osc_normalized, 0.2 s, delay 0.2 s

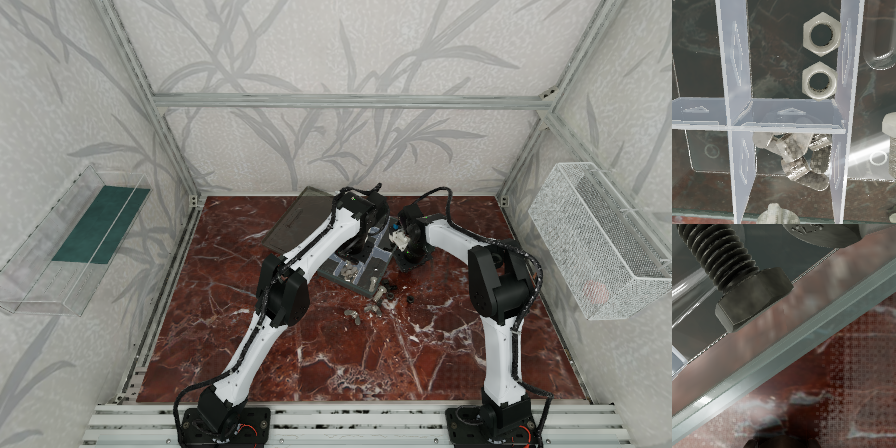R 425 -164 14, 14 7 -99, 43 -90 0, 20. L 394 14 102, 12 5 -99, -44 -89 -10, 18. Camera -117 51 886, 63 0 -77, 0 -100 0

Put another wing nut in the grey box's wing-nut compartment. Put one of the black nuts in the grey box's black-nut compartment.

[0.000, 0.000, 0.000, 0.000, 0.000, 0.000, 0.86, -0.006, 0.003, -0.104, 0.005, 0.006, -0.003, 1.00]
